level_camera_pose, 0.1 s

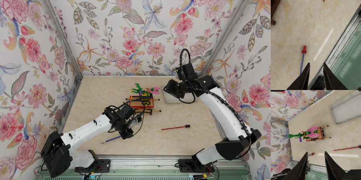R 187 562 461, -33 80 51, 87 47 -17, 40. L -34 759 287, 32 95 0, 50 -17 -85, 33. Camera 876, 0 77 64, 100 -1 0
R547640365467580551587547483040 L492690322532595500550483415033

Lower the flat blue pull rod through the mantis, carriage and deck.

R547641365467580551587547483040 L490692324512599500544494410033
